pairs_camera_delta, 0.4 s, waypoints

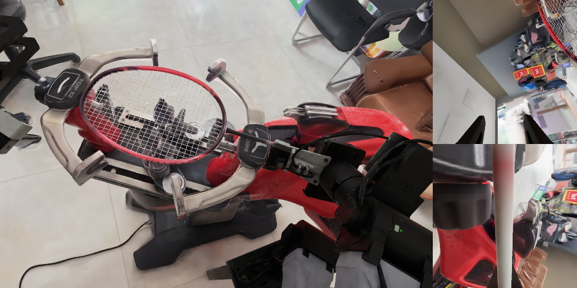R 188 16 502, -6 -38 92, 29 -89 -35, 5. L -235 -126 310, 81 -46 35, -37 5 93, 46. Camera 1479, 17 -46 -87

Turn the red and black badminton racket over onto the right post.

R: position x=+2 y=+7 z=+10 rotation rx=-0.8 ry=+0.9 rz=+1.8 grip=-5 | L: position x=+0 y=-1 z=+0 rotation rx=-0.1 ry=-0.1 rz=-0.2 grip=+1
